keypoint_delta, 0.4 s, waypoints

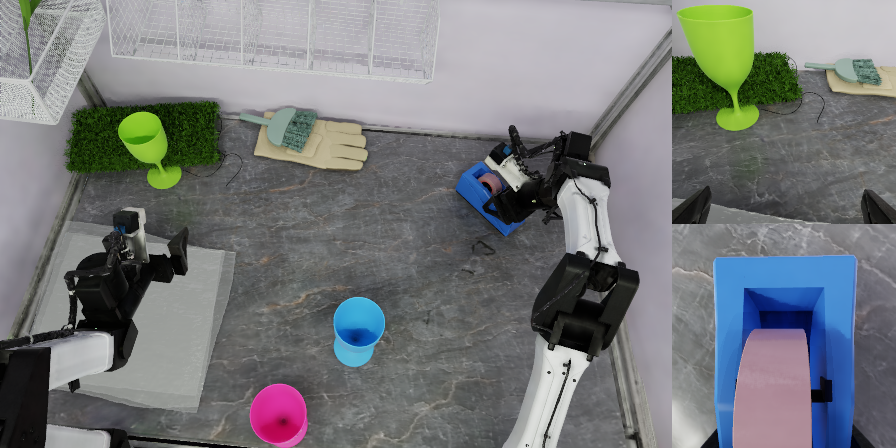R 361 873 520, -36 86 37, 78 6 62, 59. L -310 804 403, 15 30 94, 99 -4 -14, 91. Camera 913, 2 88 47, 100 -2 0

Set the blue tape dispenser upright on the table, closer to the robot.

R498469491511500514489496498 L500500500
